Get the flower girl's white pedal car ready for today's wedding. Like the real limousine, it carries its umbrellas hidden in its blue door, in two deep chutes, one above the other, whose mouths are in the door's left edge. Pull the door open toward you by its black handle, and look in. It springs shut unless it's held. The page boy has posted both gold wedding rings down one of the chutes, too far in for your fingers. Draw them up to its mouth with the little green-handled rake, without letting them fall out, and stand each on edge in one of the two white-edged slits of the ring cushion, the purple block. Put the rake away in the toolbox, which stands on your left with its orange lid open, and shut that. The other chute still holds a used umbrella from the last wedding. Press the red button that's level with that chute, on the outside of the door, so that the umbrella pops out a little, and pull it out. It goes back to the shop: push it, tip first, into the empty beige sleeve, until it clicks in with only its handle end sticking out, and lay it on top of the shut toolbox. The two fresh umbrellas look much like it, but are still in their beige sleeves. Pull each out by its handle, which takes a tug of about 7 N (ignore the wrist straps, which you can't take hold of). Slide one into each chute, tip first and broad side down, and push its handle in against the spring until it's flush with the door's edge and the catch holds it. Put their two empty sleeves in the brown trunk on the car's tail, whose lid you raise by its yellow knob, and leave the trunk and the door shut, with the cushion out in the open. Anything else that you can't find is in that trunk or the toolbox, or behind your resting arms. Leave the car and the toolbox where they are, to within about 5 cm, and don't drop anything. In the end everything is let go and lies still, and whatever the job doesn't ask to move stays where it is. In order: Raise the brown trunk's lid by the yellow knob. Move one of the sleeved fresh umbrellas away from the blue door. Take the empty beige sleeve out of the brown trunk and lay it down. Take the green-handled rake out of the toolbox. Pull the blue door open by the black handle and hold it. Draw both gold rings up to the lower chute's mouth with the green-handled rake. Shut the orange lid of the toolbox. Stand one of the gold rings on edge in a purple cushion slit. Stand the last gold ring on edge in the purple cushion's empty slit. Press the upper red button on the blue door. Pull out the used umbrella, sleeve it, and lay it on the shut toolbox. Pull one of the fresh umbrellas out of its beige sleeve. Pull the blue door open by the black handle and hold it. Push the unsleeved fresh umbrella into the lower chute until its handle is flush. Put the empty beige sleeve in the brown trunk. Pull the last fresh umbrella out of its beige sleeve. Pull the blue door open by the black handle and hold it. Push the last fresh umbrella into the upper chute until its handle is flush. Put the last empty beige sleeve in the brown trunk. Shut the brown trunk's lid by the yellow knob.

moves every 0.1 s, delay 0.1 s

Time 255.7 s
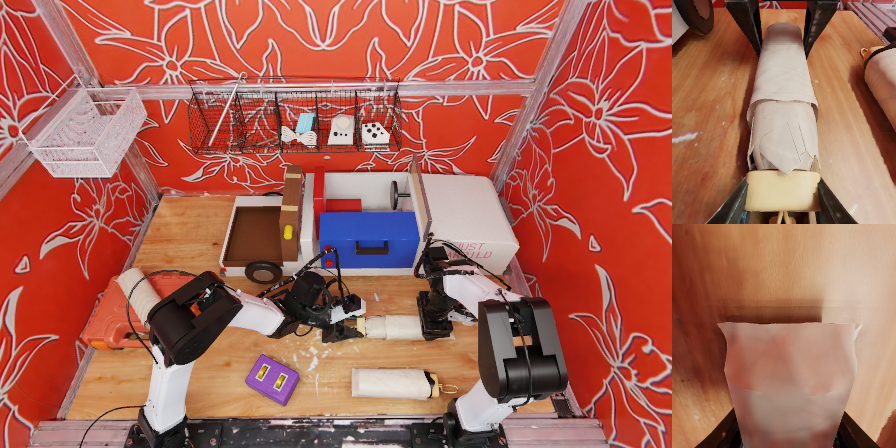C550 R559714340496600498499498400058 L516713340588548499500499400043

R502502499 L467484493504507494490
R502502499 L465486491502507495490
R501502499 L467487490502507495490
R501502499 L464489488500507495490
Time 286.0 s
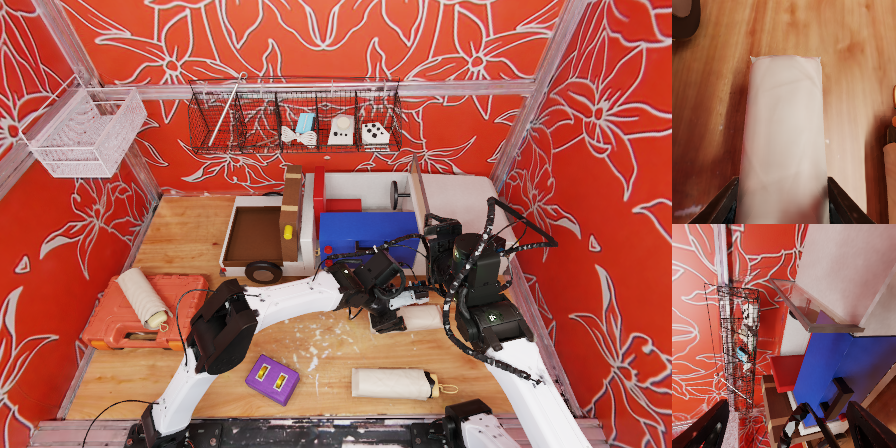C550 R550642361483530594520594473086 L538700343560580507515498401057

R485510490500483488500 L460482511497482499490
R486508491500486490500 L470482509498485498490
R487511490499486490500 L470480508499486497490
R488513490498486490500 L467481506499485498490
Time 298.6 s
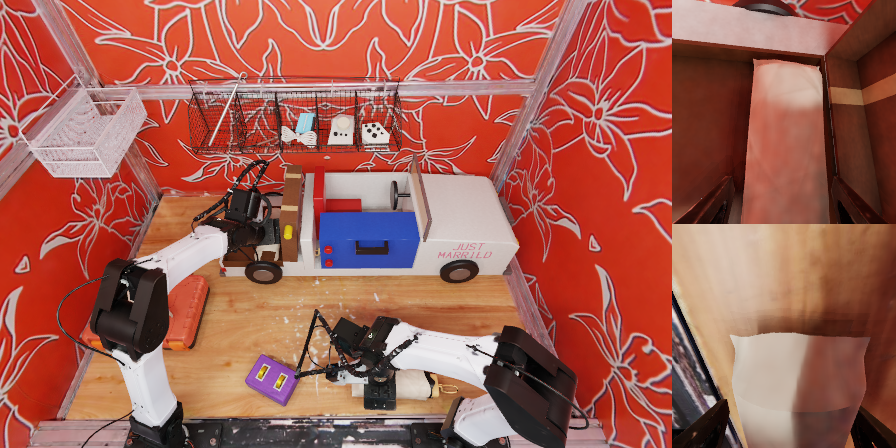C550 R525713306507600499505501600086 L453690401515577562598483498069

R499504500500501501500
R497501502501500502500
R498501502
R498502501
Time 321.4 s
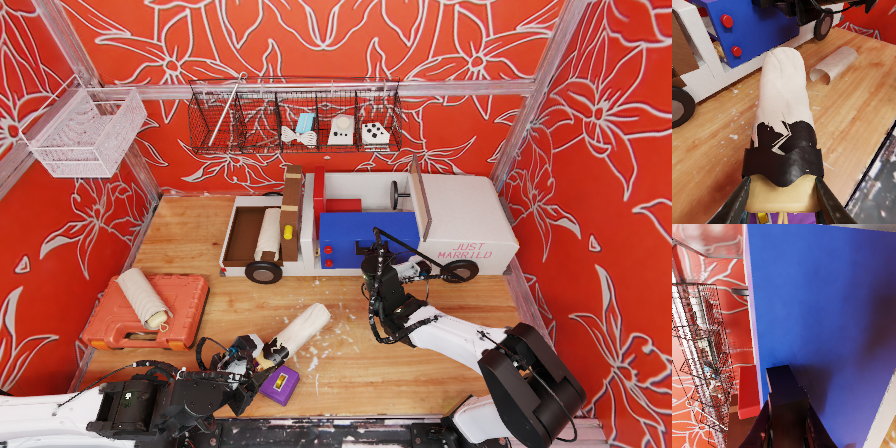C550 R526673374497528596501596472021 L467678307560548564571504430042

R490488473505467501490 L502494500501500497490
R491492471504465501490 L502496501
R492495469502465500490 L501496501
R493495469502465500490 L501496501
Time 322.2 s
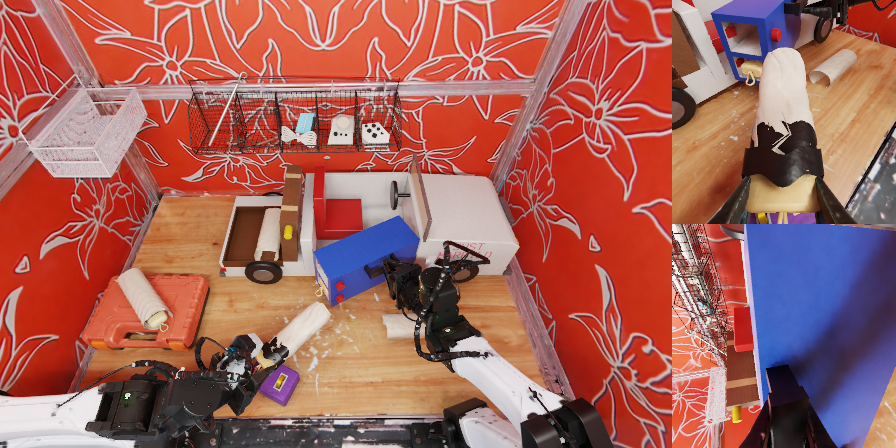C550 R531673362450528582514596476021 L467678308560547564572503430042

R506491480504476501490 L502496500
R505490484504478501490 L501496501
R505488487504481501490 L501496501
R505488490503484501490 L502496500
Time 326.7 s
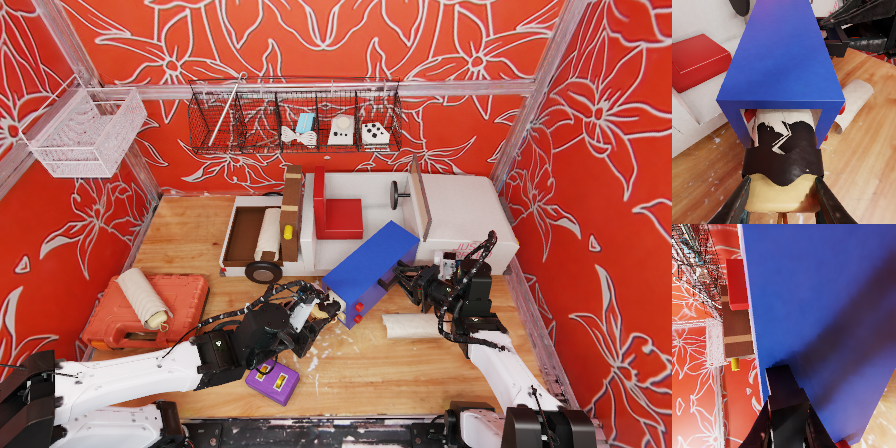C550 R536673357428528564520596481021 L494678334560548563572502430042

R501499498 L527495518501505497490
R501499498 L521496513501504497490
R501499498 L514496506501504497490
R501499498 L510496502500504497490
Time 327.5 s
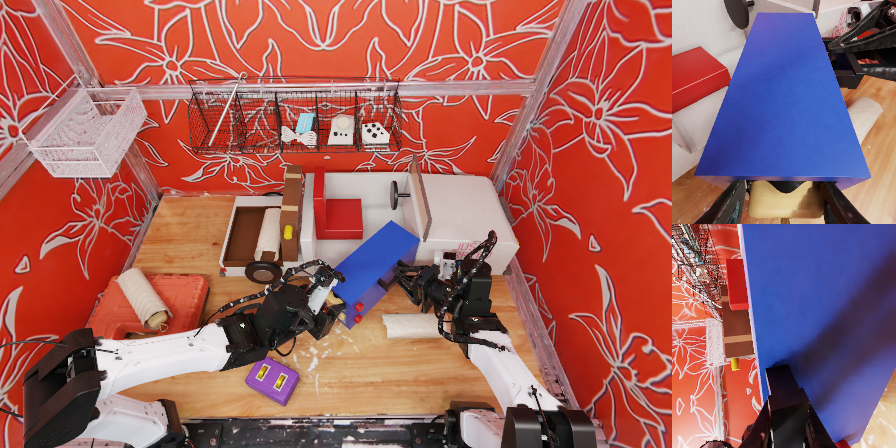C550 R536673357428528564520596481021 L501677342561546564572501431053

R501499498 L506503496499504499500
R501499498 L506504495499504500500
R501499498 L496512487502504497500
R501499498 L487519479506504495500
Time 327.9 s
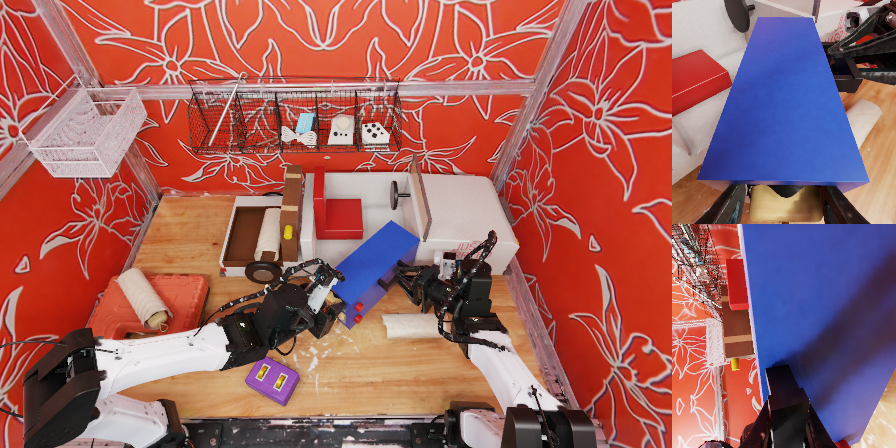C550 R536673357428528564520596481021 L502676342561545565572501431053

R501499498 L484521478506503495500
R501499498 L482520476508503495500
R501499498 L484514478510503492500
R501499498 L489515484507503496464
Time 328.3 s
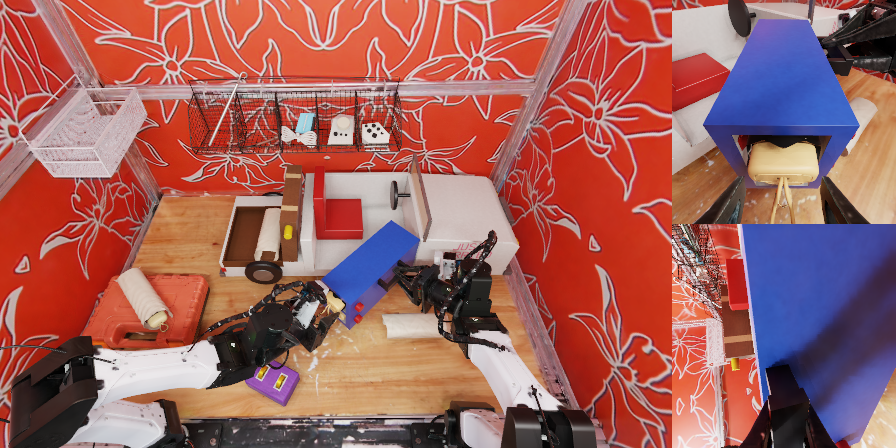C550 R536673357428528564520596481021 L497680337565535567572501430053

R501499498 L497513492503503499464
R501499498 L505506499501503500480
R501499498 L506510500499503503500
R501499498 L508514502498503504500
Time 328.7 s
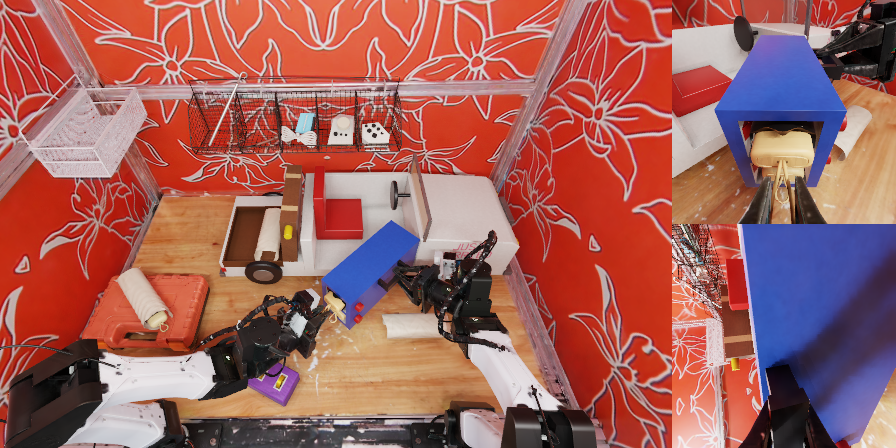C550 R536673357428528564520596481021 L496679336567527569572501430017

R501499498 L512513504498504504500
R501499498 L512514505497504504500
R501499498 L511515505497504505500
R501499498 L510514505497504505500
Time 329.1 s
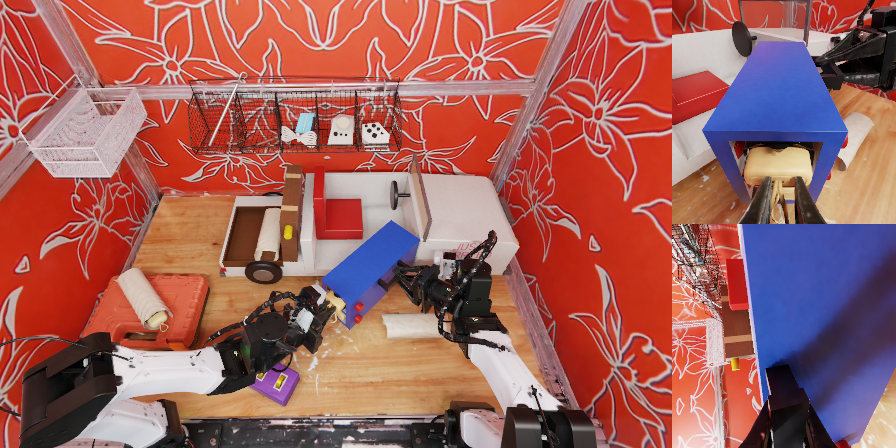C550 R536673357428528564520596481021 L500678338567525569572500430017

R501499498 L510514506498504504500
R501499498 L510513507498503504500
R501499498 L511513508498503504500
R501499498 L508512506498503504500
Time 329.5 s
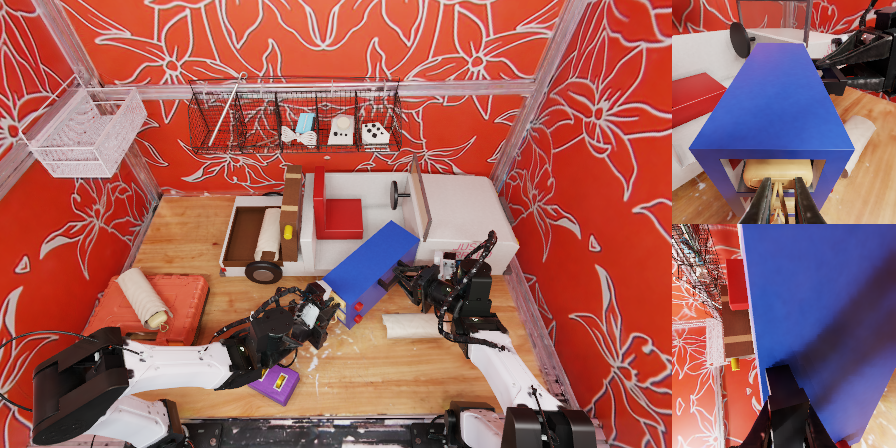C550 R536673357428528564520596481021 L502678340567525570572501430017

R501499498 L505513502498504504500
R501499498 L495518493497504506500
R501499498 L489523487496503507500
R501499498 L482526481495503508500
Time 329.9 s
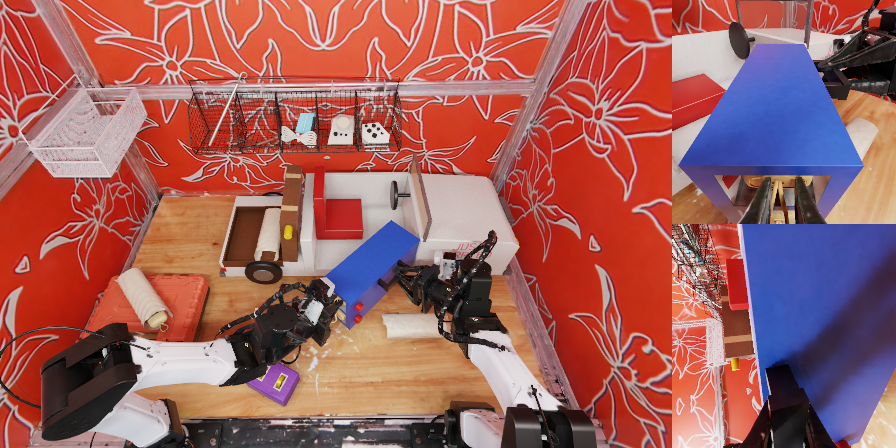C550 R536673357428528564520596481021 L503678342567526569572501430017

R501499498 L477529476494503509500
R501499498 L475527475494502508500
R501499498 L478527475494502508500
R501499498 L480527477494502508500
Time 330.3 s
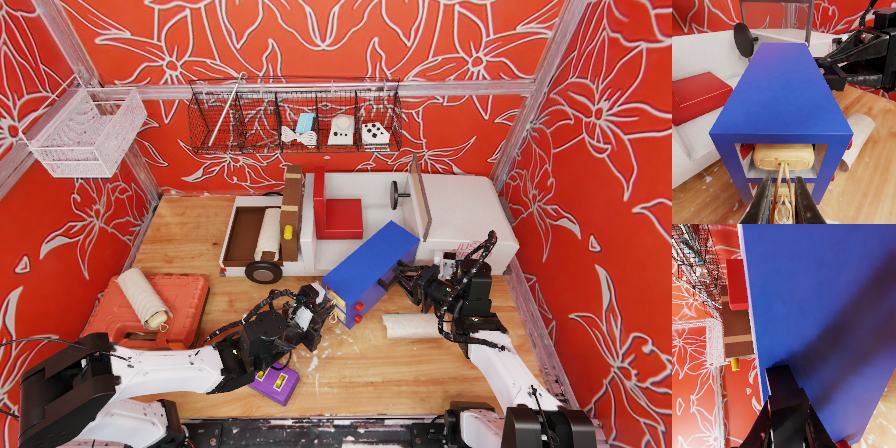C550 R536673357428528564520596481021 L497677337567525570572501430017

R501499498 L484528482494502508500
R501499498 L487529486494502508500
R501499498 L491531489494502509500
R501499498 L494527491494502508500
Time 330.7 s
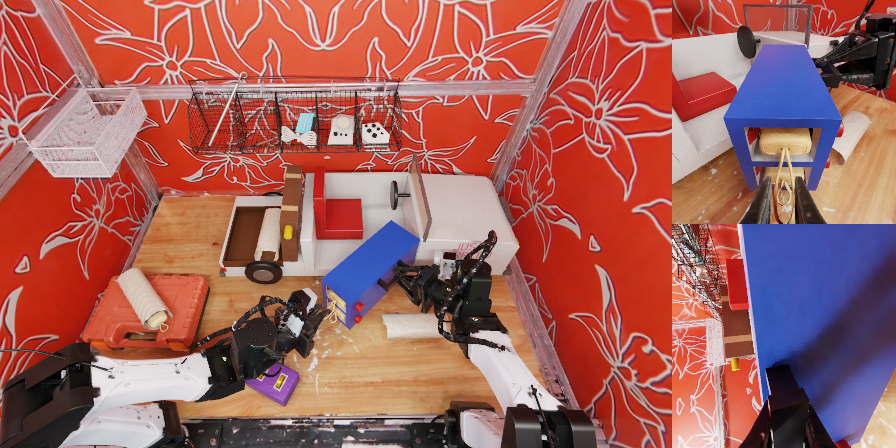C550 R536673357428528564520596481021 L495677335567524570572501431017

R501499498 L495524493495502507500
R501499498 L496521494496502506500
R501499498 L497518495496501505500
R501499498 L498516497497501505500
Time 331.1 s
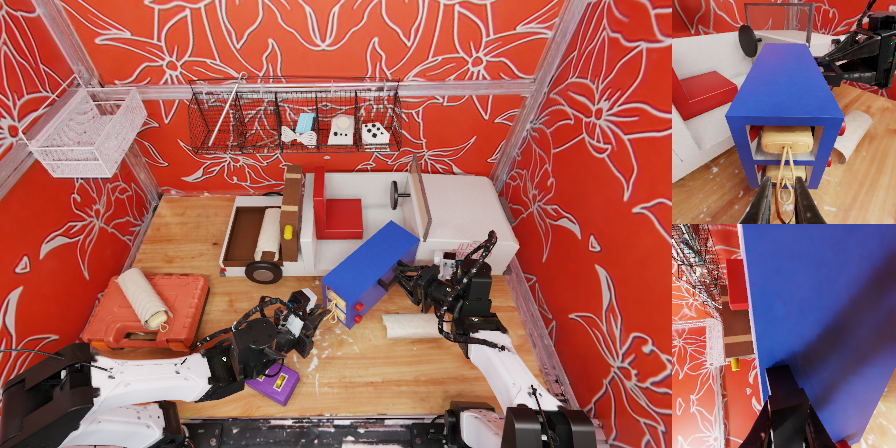C550 R536673357428528564520596481021 L494677335566524571573501431017

R501499498 L499514498497501504500
R501499498 L500514497497502504500
R501499498 L500514496497502504500
R501499498 L500515496497502504500
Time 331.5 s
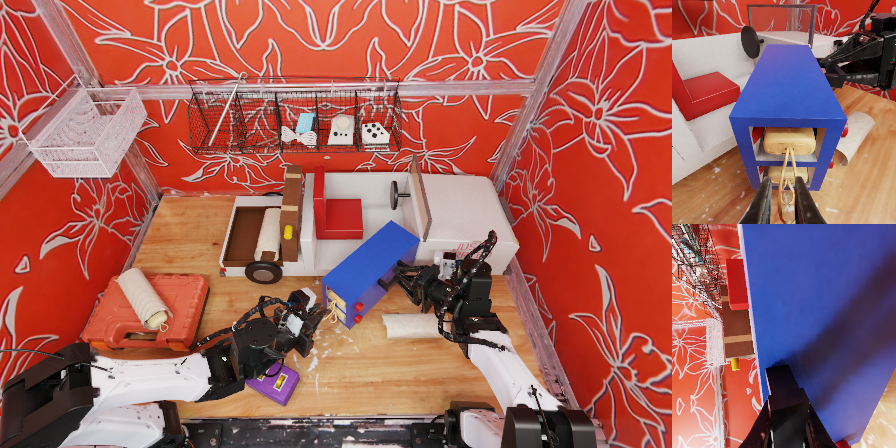C550 R536673357428528564520596481021 L494677336566524571573501432017

R501499498 L500516496497502504500
R501499498 L500516496496502505500
R501499498 L500517496496502505500
R501499498 L500518495496502505500
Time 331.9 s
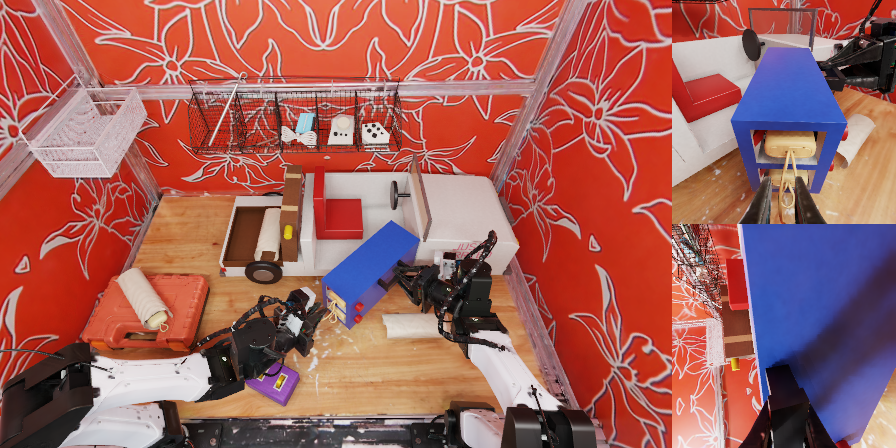C550 R536673357428528564520596481021 L494676336566523572574501432017

R501499498 L499519495496502506500
R501499498 L499520495496503506500
R501499498 L499520494496503506500
R501499498 L500520494496503506500
R501499498 L500520494496503506500
R501499498 L500520494496503505500
R503497502500506500490 L500520494496503505500
R504496505501512501490 L500520494496503506500
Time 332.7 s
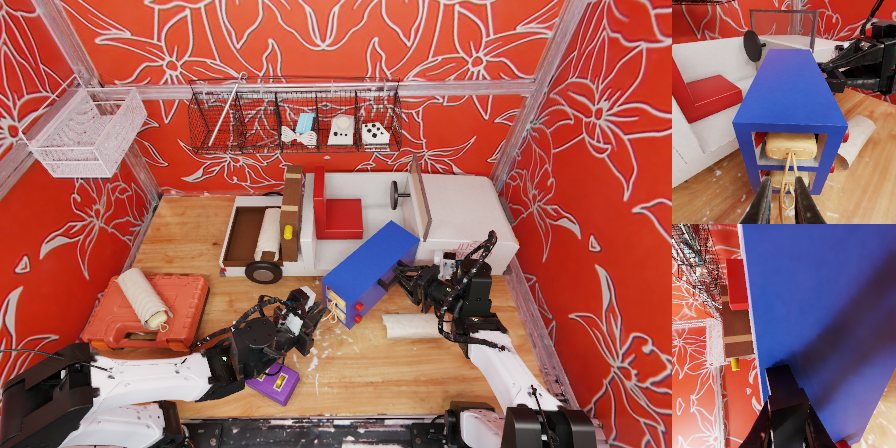C550 R536673357428528564520596481021 L494676336565522572574501433017

R506495508501518501490 L499521494495503506500
R509493510502523502490 L499521494495503506500
R506492512502526502490 L499521494495503506500
R504491514503528502490 L499521494495503506500
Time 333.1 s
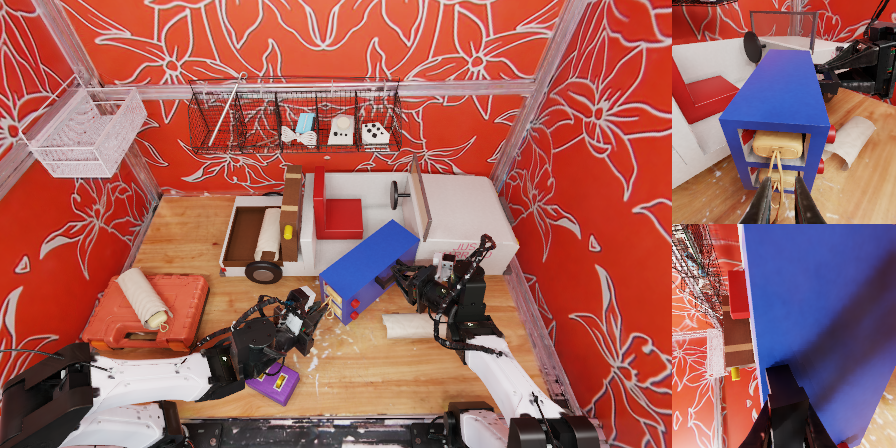C550 R534673358435528570518596479021 L494675336565522572574501433017

R504491518503531502490 L499521494495503506500
R505490521503532503490 L499520494496503506500
R504486522504532504490 L499518495496502505500
R503483523505532504490 L499515496497502504500
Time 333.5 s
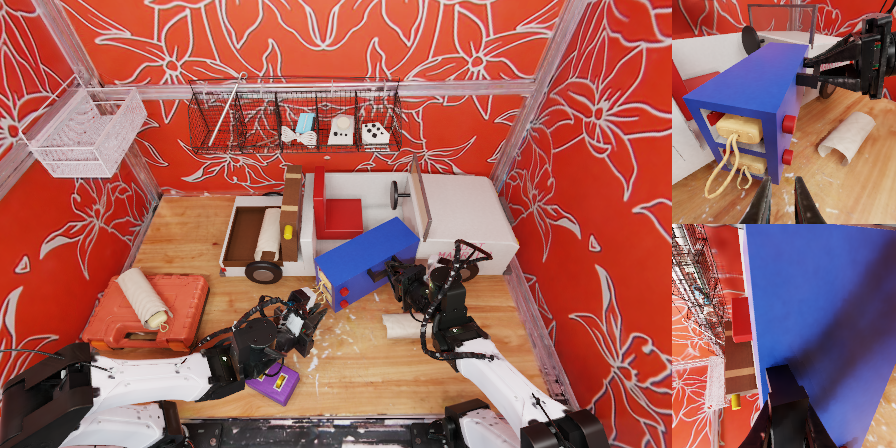C550 R531673363453528584514596475021 L494677336566525571573501432017

R504484524504532504490 L499513497498501503500
R504485524504531504490 L499512497498501503500
R503486522504529503490 L499511497498501503500
R502487521503527502490 L499509497498501503500
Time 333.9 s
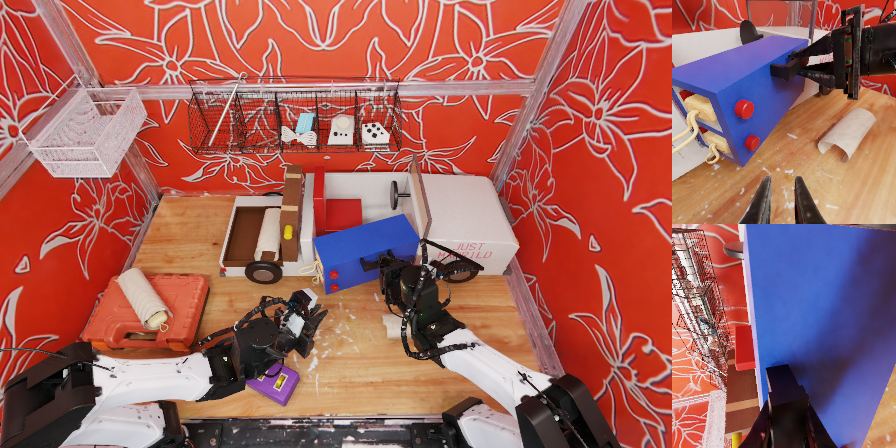C550 R528673367472528592509596473021 L494678336565526571573501432017

R502488518503522502490 L499509497498501502500
R501489514503518501490 L499508497
R501490511503514501490 L499507497
R500491509502511500490 L499508497
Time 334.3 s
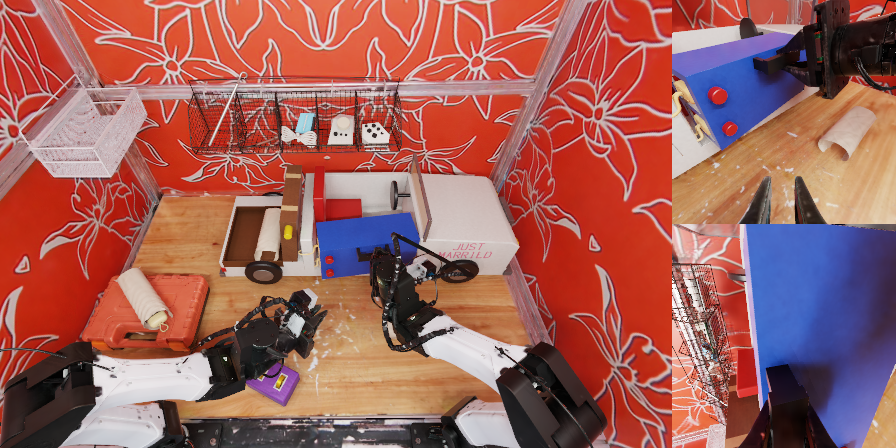C550 R526673372489529595504596472021 L494679336565527571573501432017

R501491507502509500490 L499507497
R501491504502506500490 L499507497
R501491502502504500540 L499507497
R501491501502503500540 L499507497
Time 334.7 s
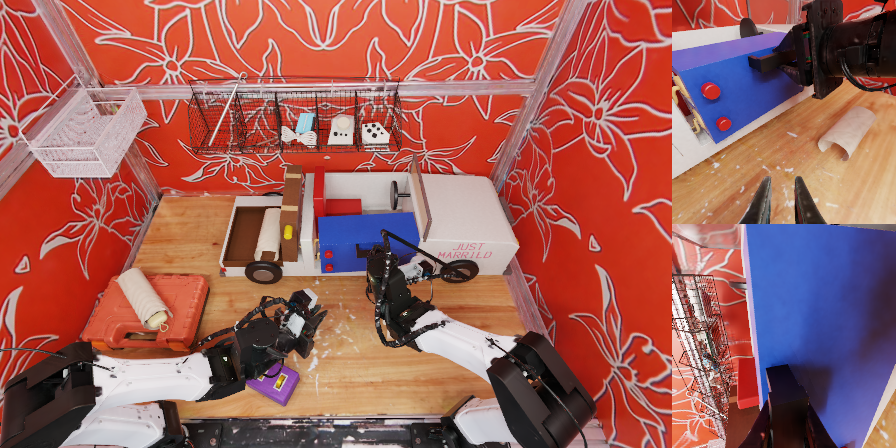C550 R526673374494529596502596471025 L494679336565527571573501432017

R501491501502503500533 L499507497
R502494500502503500500 L499507497
R502496500 L499507498
R501497500 L499506498
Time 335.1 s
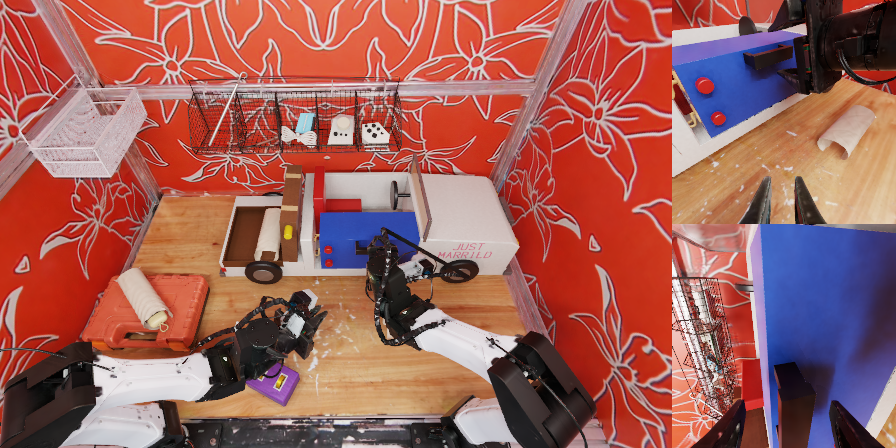C550 R526672374496527596501596473062 L494679335566527570573501432017

R500497500 L500503499
R500497500 L500503499
R500497500 L500502499
R500497500 L500502499
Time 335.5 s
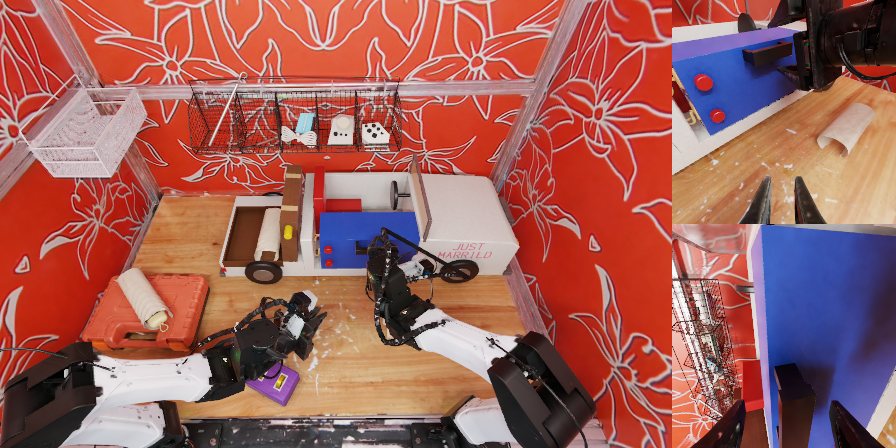C550 R527672374497527596501596473062 L494680335566528570573501431017

R503500485499502498500 L505509499498503504540
R506502470496503496500 L511515497497507507540
R510505458494504494500 L516520497495509509540
R514509463493505494500 L515511498497508507532
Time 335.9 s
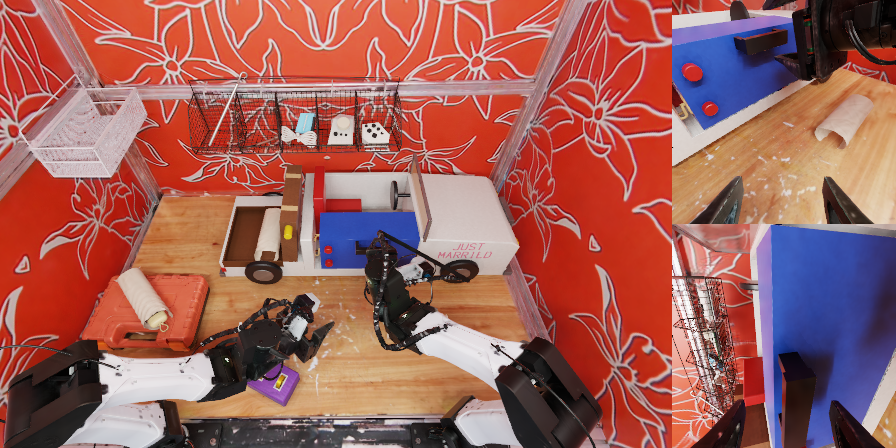C550 R526670370497527596502596473062 L495684334567533567570502429060

R519502477493503495500 L518507499497509507523
R523492488493499496500 L519508500497510508507
R522480492495496497500 L520513500497510509500
R523470494497495499500 L527514503496512511500
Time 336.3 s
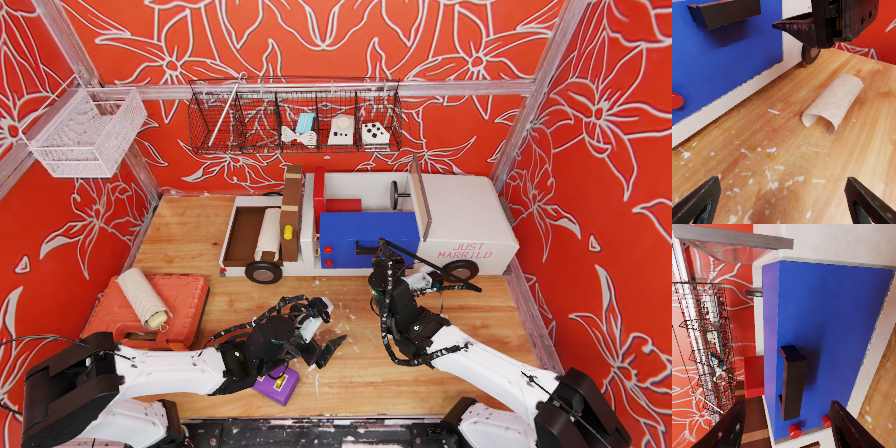C550 R532665363500530595504595470062 L501690333570543557563503422087

R521471494497494499500 L533512506496514511500
R521478494496494498500 L538508510496514510500
R521479494495493498500 L536507509496514510500
R521478495495493499500 L533509506496514510500
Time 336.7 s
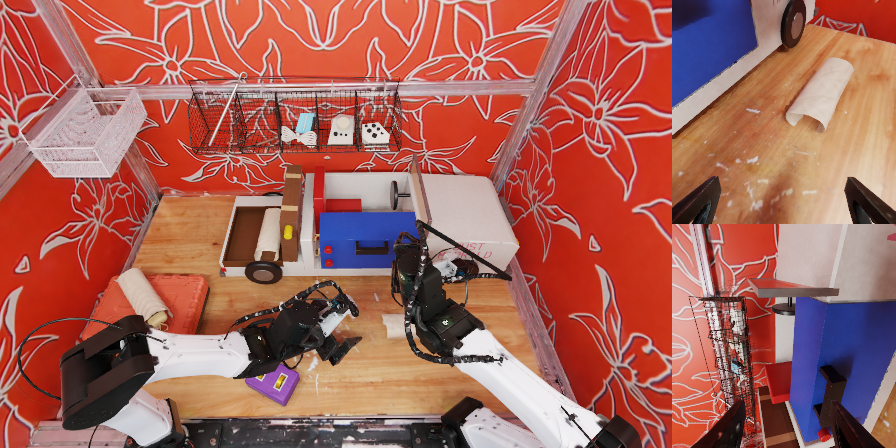C550 R540653363499528596503596472062 L510694334571552547554504416087

R521476495496493499500 L529510505496514511500
R519475495498495500500 L530512504494516512500
R518476495499496500500 L532513504493518513500
R519475497500498500500 L532514502493520514500
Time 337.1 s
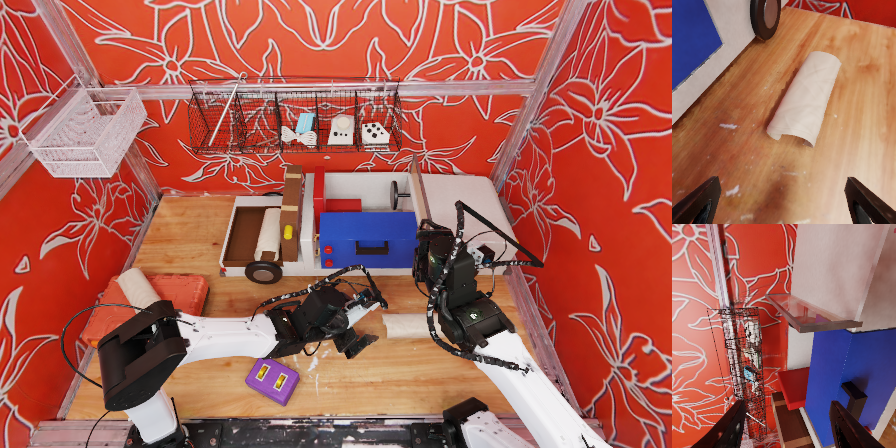C550 R549643363499528596502596472062 L522696336571561535541503409087

R521473498502499501500 L529516498492521515500
R512482497 L525515497493520514500
R503492496500497500500 L524512499493519512500
R496500496498496500500 L519513496493519513500
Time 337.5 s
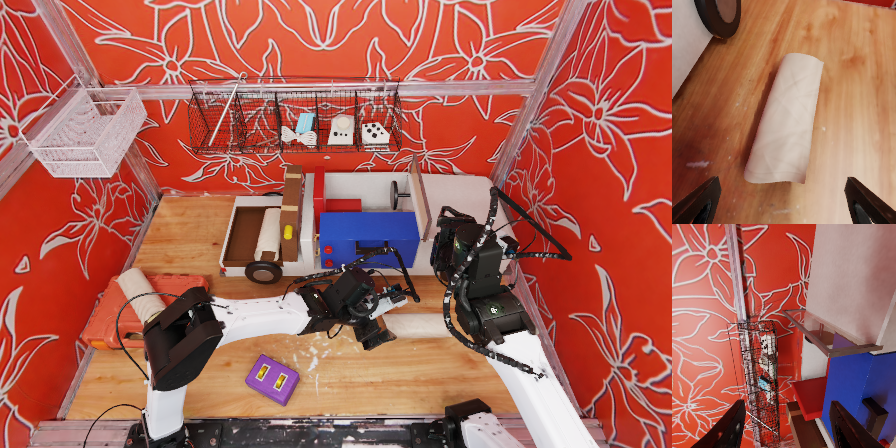C550 R557635363502525597500597475062 L535699338568571515522500402087

R495502497498496500500 L515514493492519514500
R496500498500497500500 L514510494494518513500
R496499498500497500500 L512507495496516511500
R497499498 L507505496498513508500
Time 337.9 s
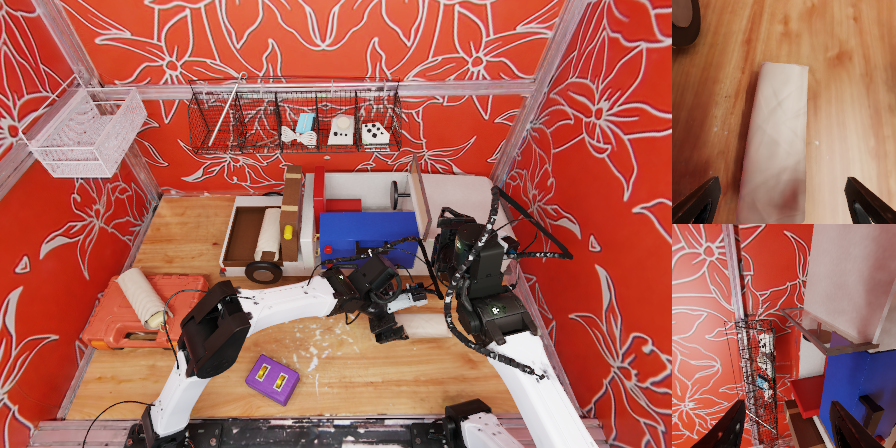C550 R557635363501527596501596473062 L542700339564577503509497400087

R495503501 L500505494498509506500
R493506504499497501500 L496506494498506504500
R493506504 L496506496498504503500
R493505504 L500501500500503501500
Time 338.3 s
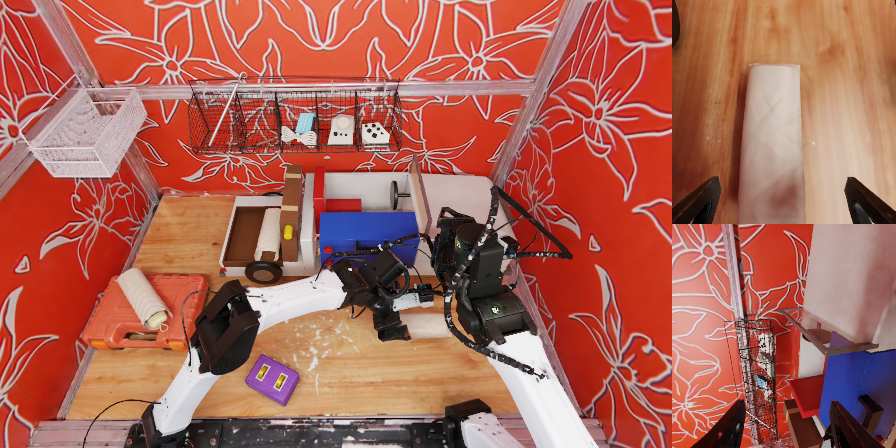C550 R557636363501527596501596473062 L543700338560580498502496400087

R494503502 L502498503501502500500
R495501501 L504495505502502498500
R495501501 L505494507503501498500
R495501501 L505493508504501497500
